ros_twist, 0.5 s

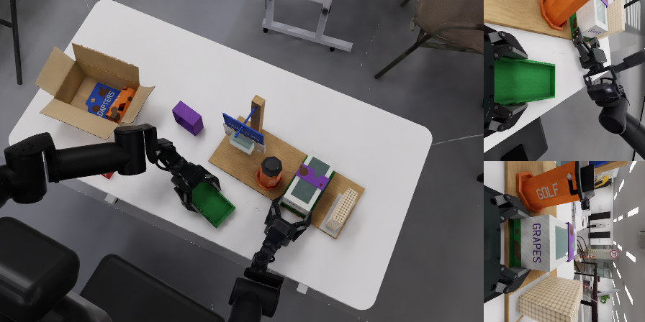R 518 -310 25, 96 -5 -26, -6 -100 0, 81. L 405 -79 26, -18 -70 -69, -97 24 0, 81. Camera 188 -314 1340, 27 15 -95, 49 -87 0

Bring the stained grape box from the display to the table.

right_twist: {linear: {x: 0.001, y: 0.001, z: 0.000}, angular: {x: 0.00, y: 0.00, z: 0.00}}
right_gripper: {position: 0.041}
left_twist: {linear: {x: -0.011, y: -0.005, z: -0.021}, angular: {x: -0.02, y: 0.00, z: -0.15}}
left_gripper: {position: 0.040}
